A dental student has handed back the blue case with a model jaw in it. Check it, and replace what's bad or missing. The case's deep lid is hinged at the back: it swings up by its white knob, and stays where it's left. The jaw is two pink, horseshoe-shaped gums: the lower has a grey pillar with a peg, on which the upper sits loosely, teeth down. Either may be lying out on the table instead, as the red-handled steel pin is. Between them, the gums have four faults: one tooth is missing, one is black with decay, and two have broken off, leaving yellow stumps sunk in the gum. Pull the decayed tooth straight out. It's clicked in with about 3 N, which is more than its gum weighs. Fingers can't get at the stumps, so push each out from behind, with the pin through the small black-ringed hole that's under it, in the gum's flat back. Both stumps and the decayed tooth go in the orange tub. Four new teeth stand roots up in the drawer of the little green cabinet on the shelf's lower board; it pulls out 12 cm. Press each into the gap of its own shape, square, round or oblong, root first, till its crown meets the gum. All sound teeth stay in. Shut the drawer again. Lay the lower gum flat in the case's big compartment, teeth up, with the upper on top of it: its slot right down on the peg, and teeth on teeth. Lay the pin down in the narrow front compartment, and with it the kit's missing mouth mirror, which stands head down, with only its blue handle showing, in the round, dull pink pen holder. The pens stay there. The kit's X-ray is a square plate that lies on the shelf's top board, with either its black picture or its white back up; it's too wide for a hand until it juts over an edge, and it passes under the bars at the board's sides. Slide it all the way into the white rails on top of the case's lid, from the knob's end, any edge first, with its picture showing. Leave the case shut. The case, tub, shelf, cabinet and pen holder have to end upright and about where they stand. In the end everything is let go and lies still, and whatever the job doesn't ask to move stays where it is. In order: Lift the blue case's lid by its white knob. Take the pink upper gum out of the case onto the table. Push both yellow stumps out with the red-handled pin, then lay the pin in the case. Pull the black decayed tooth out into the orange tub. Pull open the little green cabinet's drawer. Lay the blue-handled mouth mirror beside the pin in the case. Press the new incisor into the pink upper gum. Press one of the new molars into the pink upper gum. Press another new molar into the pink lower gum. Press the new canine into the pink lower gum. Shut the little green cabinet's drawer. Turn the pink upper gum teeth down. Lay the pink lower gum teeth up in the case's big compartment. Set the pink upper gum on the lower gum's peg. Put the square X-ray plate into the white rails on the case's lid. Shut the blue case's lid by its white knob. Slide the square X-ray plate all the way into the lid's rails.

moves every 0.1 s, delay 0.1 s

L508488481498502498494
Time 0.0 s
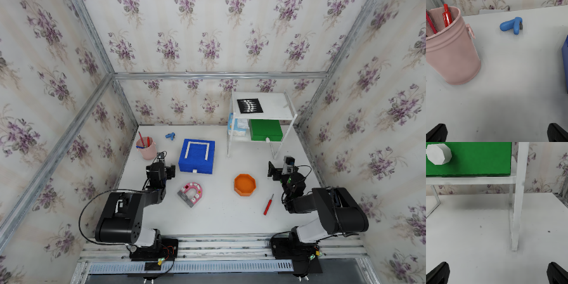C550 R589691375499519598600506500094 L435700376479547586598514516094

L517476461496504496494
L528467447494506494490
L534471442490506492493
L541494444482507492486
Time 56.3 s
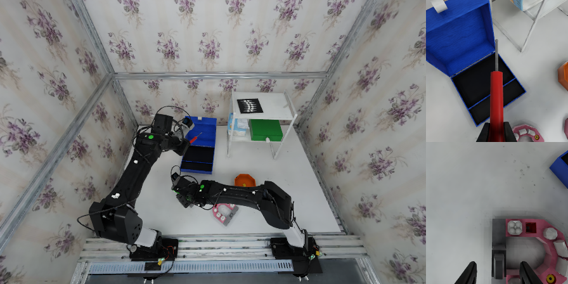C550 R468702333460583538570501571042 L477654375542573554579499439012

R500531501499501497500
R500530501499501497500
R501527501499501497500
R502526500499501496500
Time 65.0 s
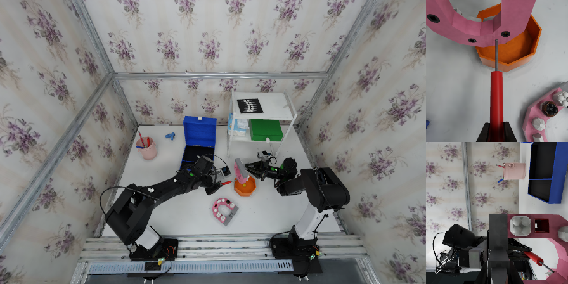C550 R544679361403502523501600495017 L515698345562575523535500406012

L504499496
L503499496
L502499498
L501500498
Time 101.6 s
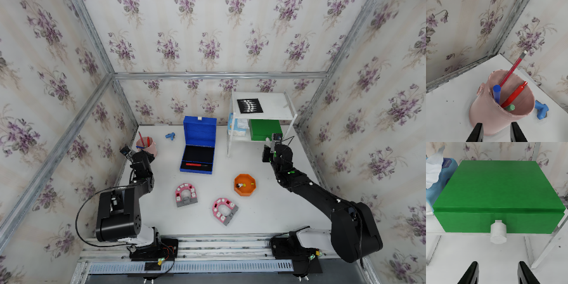C550 R573670385505536593600502494038 L408682385454530584570454555026

L501503499
R500502500 L501503499
R500502500 L500503499
R500502500 L500503499
R499502500 L500503499
R499502500 L501503499
R499502510499501500500 L512484488499499503500
R499502521 L522466476500497507500
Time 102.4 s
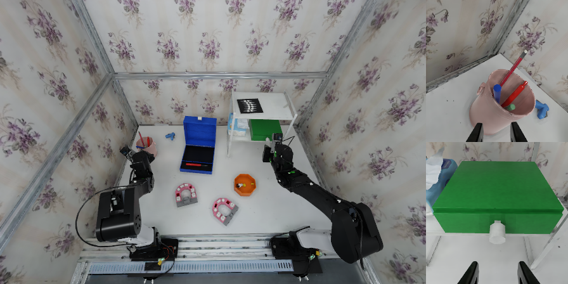C550 R574671386505537593600501494038 L410679383454529584570454554026

R500505530 L527455469501495509500
R500503533 L523461467499493510500
R498499528 L504500481493492507500
R496494523504499501500 L490529497490493505500
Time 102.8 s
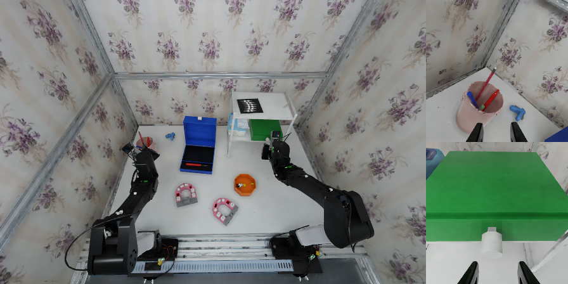C550 R575675393508541591600500491038 L420662377452518586573455551026

R495490516505498501500 L486534503490495503500
R495489512505498501500 L490525501493496502500
R496490509504498501500 L495509498498498502500
R496491508503499500500 L496505498
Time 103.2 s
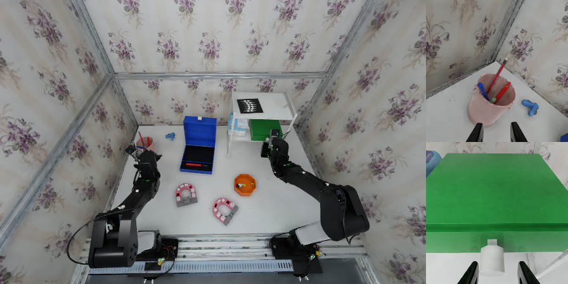C550 R575675395507539592600501491038 L417670378449524582572460557026

R496492508503499500494 L496505498
R496492508503499500494 L496506498
R497494506502499500488 L497506498
R498496504501499500488 L497505499
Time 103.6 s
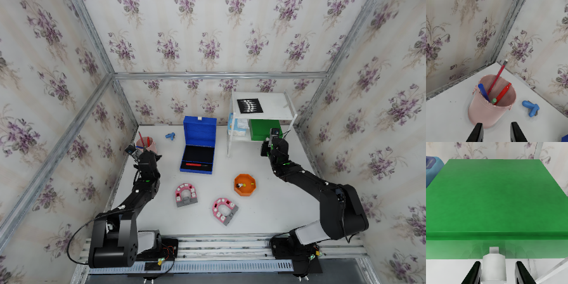C550 R574673396507537592600501492026 L417670377448524582572461557026

R498498502501499500488 L498504500
R499500501500499500488 L499502500
R500501500500500500490
R500501500500501500490
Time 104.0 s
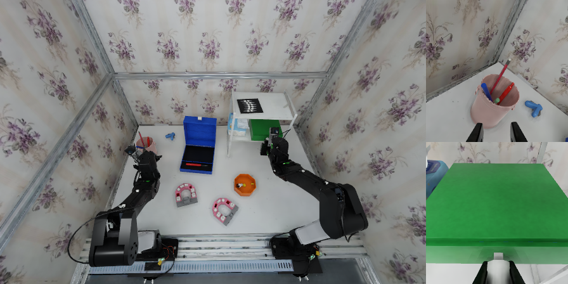C550 R574673397506537593600502493019 L416671377448524582572462558026

R501501500500501500494
R500500500500500500494
R500501493500500500494
R500500485500500500504
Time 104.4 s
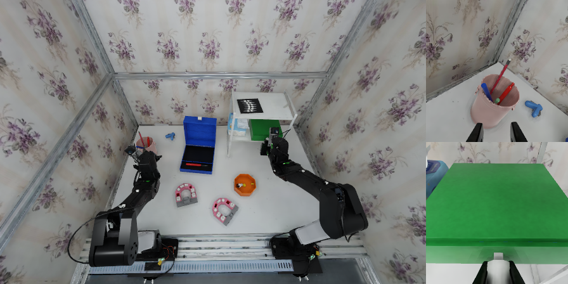C550 R574673397506537593600502493019 L416671377448524582572462558026

R499501471
R501501457
R500501449
R500501448
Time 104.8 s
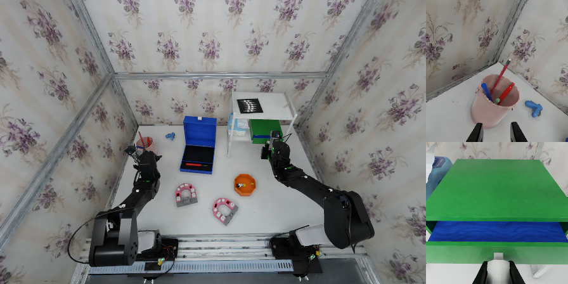C550 R573673385505537593600502494019 L416671377448524582572462558026

R500501448
R500500449
R500500457
R500500465
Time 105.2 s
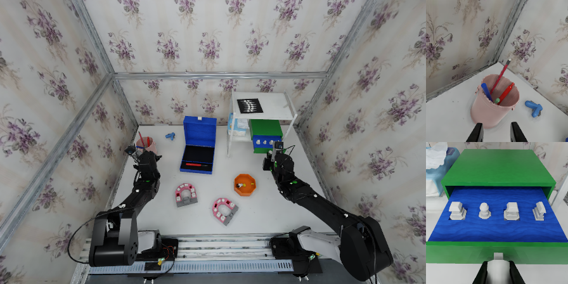C550 R573673372505537593600502493019 L416671377448524582572462558026

R501500478
R501500487
R501499493501501500519
R501499494501501500519
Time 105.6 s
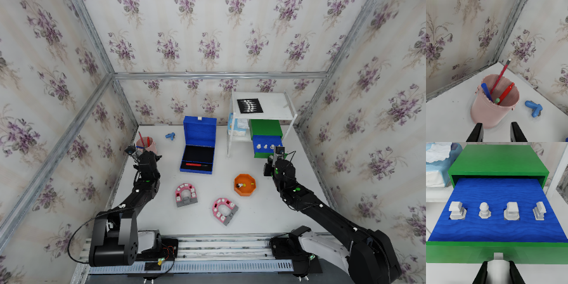C550 R572673368506537593600501493024 L416671377448524582572462558026

R502499494501501500512
R503501495
R503503496
R502506497
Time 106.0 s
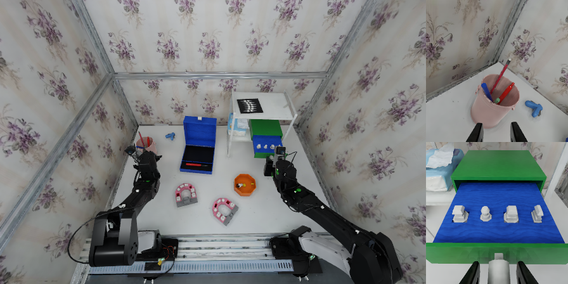C550 R573671367506535593600502493036 L416671377448524582572462558026

R500502486
R499495476
R500494479
R504500488
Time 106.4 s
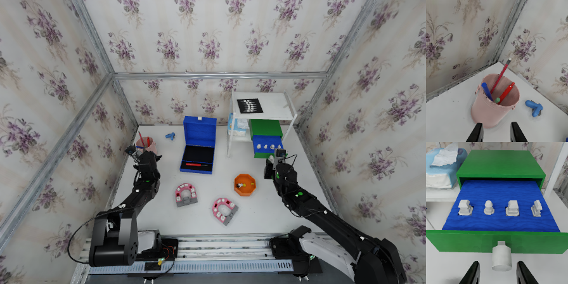C550 R571668362504533594600503495036 L416671377448524582572462558026

R505509496495503499500
R503511499495502499500
R502508499496501499500
R501506500
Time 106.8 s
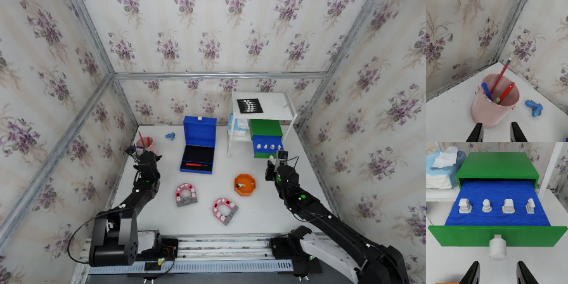C550 R572670361506535593600501493036 L416671377448524582572462558026

R500503500
hold
hold
R500497501
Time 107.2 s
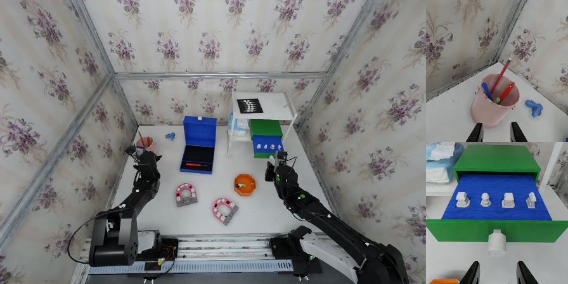C550 R573671361507537593600501493036 L416671377448524582572462558026

R500497501
R500497501
R500497501
R500497501
R499497501
R499497501
R508476485496500499500 L494508508502495497500
R517456469490500498500 L488516516504491494500
R527444472480499498490 L483522523505487492500
